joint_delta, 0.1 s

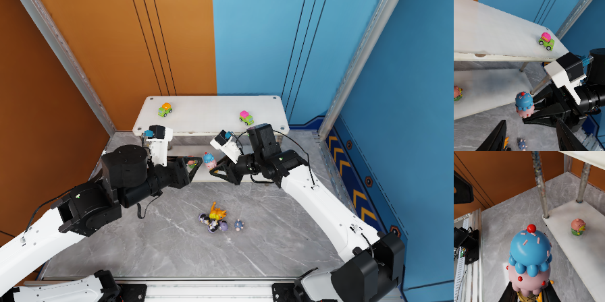R joints 26 85 80 -36 -43 -15, 302 -23 281, 18 85 -49, 91 -34 -25, 24. L joints -48 68 76 -28 -7 -33, 273 34 365, 72 -61 -34, -43 -77 47, 54. Camera -54 -63 796, 64 0 -77, 0 -100 -1

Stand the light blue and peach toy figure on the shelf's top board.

R502486512520485508489 L500500500500500500501
